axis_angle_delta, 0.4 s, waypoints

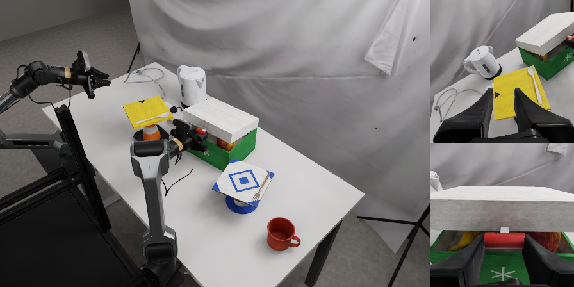R 391 -11 170, 96 17 -24, 18 -98 0, 44. L 189 277 362, 89 -12 -44, -30 -88 -38, 26. Camera -230 -798 1037, 49 55 -68, 75 -67 0

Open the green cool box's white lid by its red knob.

right position: 11.3 2.0 14.6; rotation: 0.17 -0.99 -0.01 20.9; gripper: 3.4
left position: 0.0 0.0 0.0; gripper: 2.6
